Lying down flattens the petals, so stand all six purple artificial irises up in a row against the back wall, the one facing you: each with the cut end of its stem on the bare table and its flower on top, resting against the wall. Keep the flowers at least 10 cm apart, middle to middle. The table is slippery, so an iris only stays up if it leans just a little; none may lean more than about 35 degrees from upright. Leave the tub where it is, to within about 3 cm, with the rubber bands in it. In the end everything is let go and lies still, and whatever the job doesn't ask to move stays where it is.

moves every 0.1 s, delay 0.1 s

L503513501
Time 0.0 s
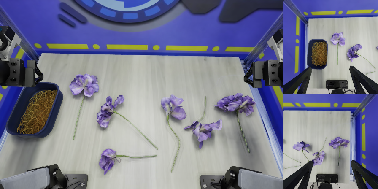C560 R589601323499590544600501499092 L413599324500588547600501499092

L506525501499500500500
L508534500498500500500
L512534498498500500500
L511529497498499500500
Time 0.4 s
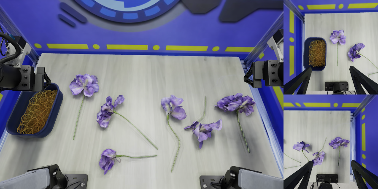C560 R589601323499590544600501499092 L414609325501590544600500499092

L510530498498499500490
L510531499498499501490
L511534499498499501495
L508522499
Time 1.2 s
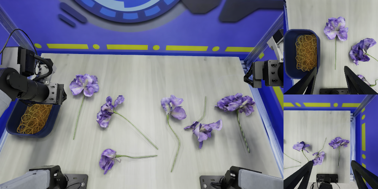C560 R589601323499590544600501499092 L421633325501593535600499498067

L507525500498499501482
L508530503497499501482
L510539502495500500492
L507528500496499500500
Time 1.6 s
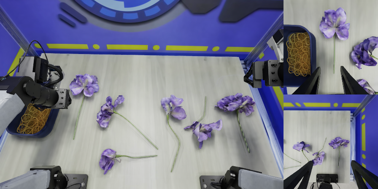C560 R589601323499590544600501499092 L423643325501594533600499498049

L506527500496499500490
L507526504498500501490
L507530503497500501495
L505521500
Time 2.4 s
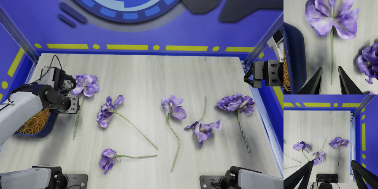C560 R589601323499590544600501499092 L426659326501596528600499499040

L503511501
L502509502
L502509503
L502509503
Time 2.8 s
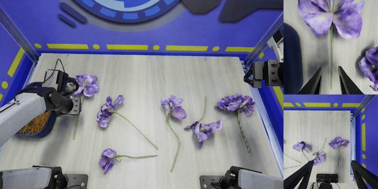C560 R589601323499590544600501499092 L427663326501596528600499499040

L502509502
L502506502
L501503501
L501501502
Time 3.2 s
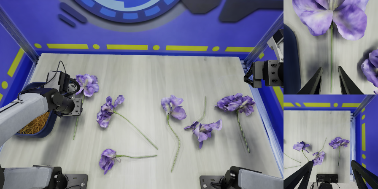C560 R589601323499590544600501499092 L427665327501596527600499499040

L501501502
L501501502
L501501502
L501501501
L501501501
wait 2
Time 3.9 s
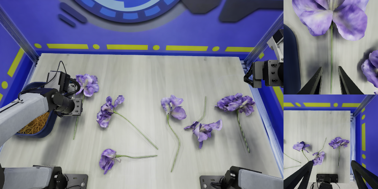C560 R589601323499590544600501499092 L427665327501596527600499499040

hold
hold
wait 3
L500508498496500500500
L500515495493500500500
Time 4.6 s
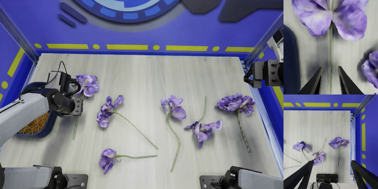C560 R589601323499590544600501499092 L427666327501596527600500499040

L500519494491500500500
L500517494492500500500
L500513496494500500500
L500509497495500500500
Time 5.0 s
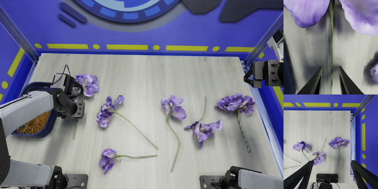C560 R589601323499590544600501499092 L427672324500598517600500499040

L500504499
L500504499
L500504499
L500504499
L500504499498500500461
L500504499498500500461
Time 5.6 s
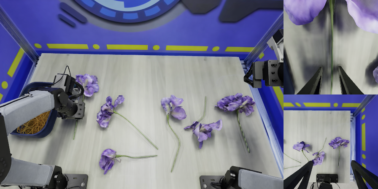C560 R589601323499590544600501499092 L427673324500599517600500499027

L500504498497500500487
L500504497
L501497499499500499500
L501490501501500499500
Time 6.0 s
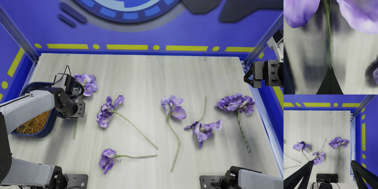C560 R589601323499590544600501499092 L427673325499599517600501499001

L501480501
L501471502
L502459508504500499500
L502452513506500498500
L502460516508500498500
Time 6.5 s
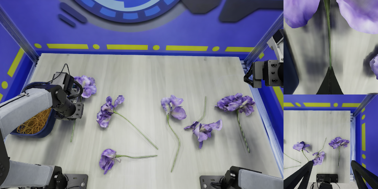C560 R589601323499590544600501499092 L427668321499599510600501499001

L502471515508500498500
L502482510506500498500
L502484509505500499500
L502484510505500498500
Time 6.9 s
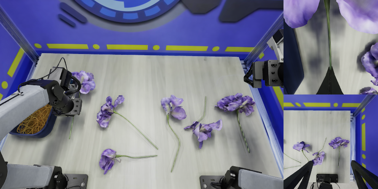C560 R589601323499590544600501499092 L427663322499599513600501499001

L502484510505500498500
L502484510505500499500
L502484510505500498500
L502484510505500498500
L502484510505500498500
L502484510506500498500
L502484510506500498500
L501487509505500499500
L501488508504500499500
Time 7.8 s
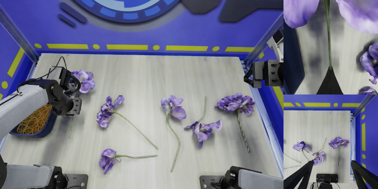C560 R589601323499590544600501499092 L427662323499599514600501499000

L501489508504500499500
L502489507504500499500
L502490506504500499500
L502490507504500499500
L502490507504500499500
L502490506503500499500
L502490506503500499500
L502490507504500499500
L502490507504500499500
L502490506503501499500
L502490506503501499500
L498476511505501498500
L494463516507501498500
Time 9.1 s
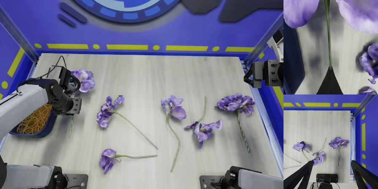C560 R589601323499590544600501499092 L427662323499599514600501499000

L494461519509501498500
L490459523513502498500
L486459523515503497500
L485460523515503497500
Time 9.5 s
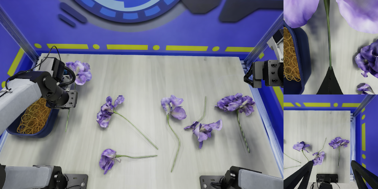C560 R589601323499590544600501499092 L424652328499598521600501499000

L485459525517504496500
L485460528519505496500
L487464525518505496500
L486463526519506496500
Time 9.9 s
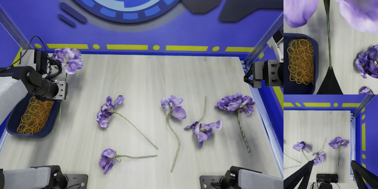C560 R589601323499590544600501499092 L418644335501594535600499499000

L484462529520506496500
L486464527519506496500
L486464527519507496500
L485465529520507496500
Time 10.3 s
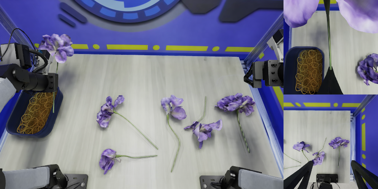C560 R589601323499590544600501499092 L412636343504587550600496497000

L486467528518506497500
R503510497 L485472529517507497500
R506520494499501500500 L483476532518507496500
R507521492 L484481529515506496500
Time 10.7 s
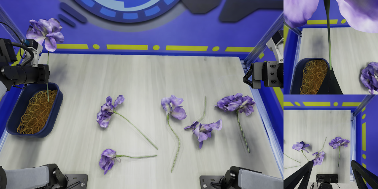C560 R589604322499590543600501499092 L406628352507575566600496494000

R508523489499502499500 L485483528515507496500
R509527487500502499500 L484482531516507497500
R510529486499503499500 L483483530516507497500
R511532485498503499489 L484487529515507496500
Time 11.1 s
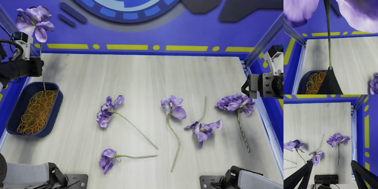C560 R592614319501591541600501495092 L399625362510563577599495491000

R512533485498504498489 L484489530516507496500
R513536484497504498495 L484490531516506496500
R510523489499503498500 L490493521511505496500
R510524489498503498483 L490496520510505496500
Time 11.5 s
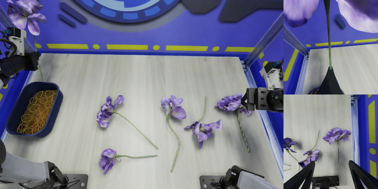C560 R595626314503593537600501491082 L393625372514550585599495487000

R512527488499503497483 L487496524513505496500
R514535484497504497492 L482501528515505495500
R511525488498503498500 L488503519509504495500
R511525489498503498483 L489508518508504494500
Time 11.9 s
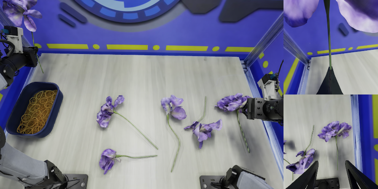C560 R598636310505594534599500486065 L388626380517537591599496484000

R512529489498503497482 L488506523512504496500
R513537486497504497492 L485512527513504495500
R510525489497502498500 L489514517507504495500
R510524490497502498490 L490516516505504495500
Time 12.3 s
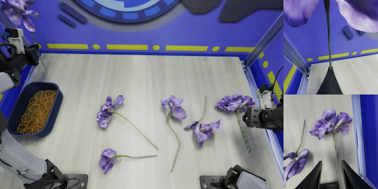C560 R601647307507595531598499482048 L384630388519525595598496481000

R511525493499502497490 L490511518507503497500
R510530491497503498495 L489513520507503498500
R507521492497502499500 L492513512503502497500
R506517495 L494510510502502498500
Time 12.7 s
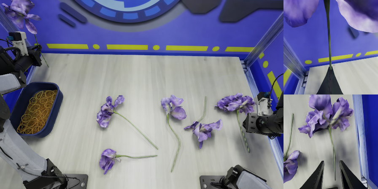C560 R604655304509595530598497479038 L382636393521519596598494480000

R506516497 L495505510502502499500
R505518496 L495506510502502500500
R504516496 L497507509
R504513497 L497506508
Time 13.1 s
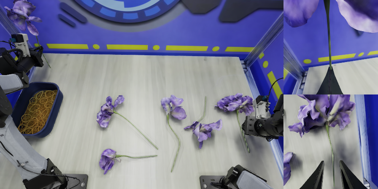C560 R605660304510595529598497478038 L381640396521518596598493480000

R504511499 L497504507502502500500
R503511500 L497503507502502501500
R502511500 L497504507
R502511499 L497504507
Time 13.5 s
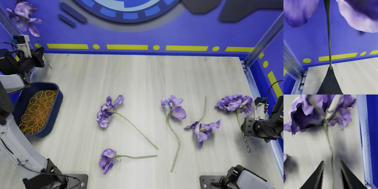C560 R606663304510595529598496479038 L380643397521518596598493480000

R502508499 L498502506
R502505498 L498500505
R502503499 L499498504502502501500
R502503499 L499497503503502501500
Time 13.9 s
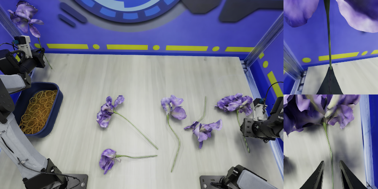C560 R606665304510595529598497479038 L380644398521518596598492480000

R501502499 L499497503503502501500
R501502499 L499499503
R501502499 L499500502
R501502499 L500500502
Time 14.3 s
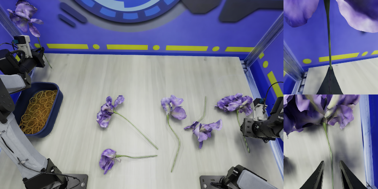C560 R606665304510595529598496479038 L380644398521517596598493480000

R501502499 L500499502
R501503499 L499499502
R501502499 L500499502
R501502499 L500500502
L499500502
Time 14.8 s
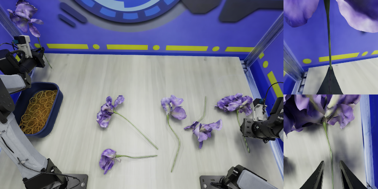C560 R606665304510595529598496479038 L380644398521517596598494480000

L499499502
L500500502
L500500502
L500500502
L500500502
L499500502
L500499502
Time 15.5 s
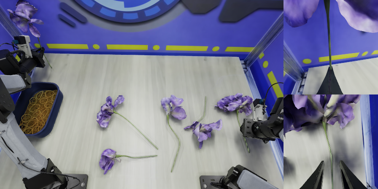C560 R607665304510595529598496479038 L380644399521517596598494479000

L499498501
L499497501
L499497501
L499497501
L499497501
L499498501
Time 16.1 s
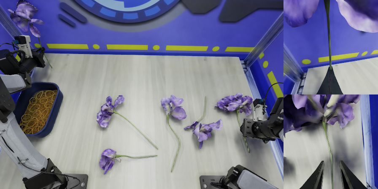C560 R607665304510595529598496479038 L380644399522517596597494478000

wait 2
R498507497496500502500 L500503503
R496515494492500504500 L501506505
R495519493490500505500 L501509507
R495518492491500505500 L502509507
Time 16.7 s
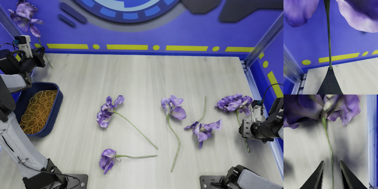C560 R606669302507597523598498479038 L379645400522516596597494478000

R496514494493500504500 L503506507500500501500
R497511495494500503500 L504504507
R498506497496500502500 L503502507
R498505498497500501500 L502502505
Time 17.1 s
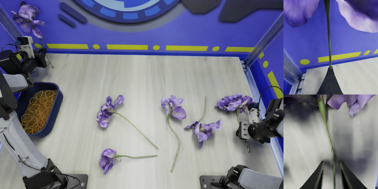C560 R605673301503599517598501479038 L380647401523516596597494478000

R498505498 L501501504
R498505498 L501501503
R498505498497500501461 L501501503
R498505498498500501461 L501501502
